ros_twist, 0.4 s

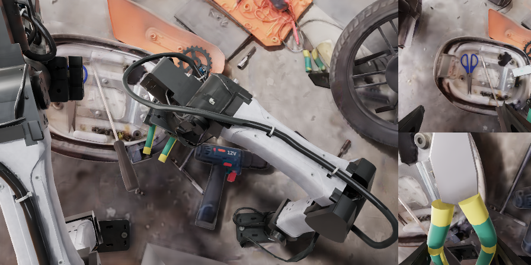R 226 56 159, 10 15 -98, -39 -90 -18, 68. L 276 277 308, 48 2 -88, 2 -100 -1, 92. Camera 48 154 884, 21 -22 -95, -5 -98 21

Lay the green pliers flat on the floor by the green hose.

right_twist: {linear: {x: 0.000, y: 0.001, z: -0.002}, angular: {x: 0.00, y: 0.00, z: 0.00}}
right_gripper: {position: 0.026}
left_twist: {linear: {x: 0.000, y: 0.000, z: 0.000}, angular: {x: 0.00, y: 0.00, z: 0.00}}
left_gripper: {position: 0.092}
